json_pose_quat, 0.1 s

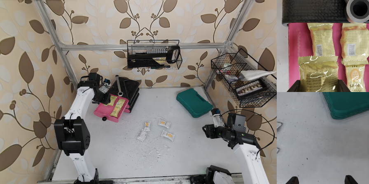R 235 -339 180, 64 5 -76, 8 -100 0, 55. L 439 267 211, 40 -18 -90, -39 -92 2, 42. Camera -127 76 870, 69 -2 -72, -4 -100 0
{"right": {"position": [0.235, -0.339, 0.180], "rotation": [0.014, -0.938, -0.038, -0.343], "gripper": 0.055}, "left": {"position": [0.439, 0.267, 0.211], "rotation": [0.053, 0.955, -0.194, 0.218], "gripper": 0.042}}

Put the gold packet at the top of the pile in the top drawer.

{"right": {"rotation": [0.015, -0.938, -0.039, -0.344]}, "left": {"position": [0.430, 0.269, 0.176], "rotation": [0.064, 0.960, -0.182, 0.204], "gripper": 0.038}}
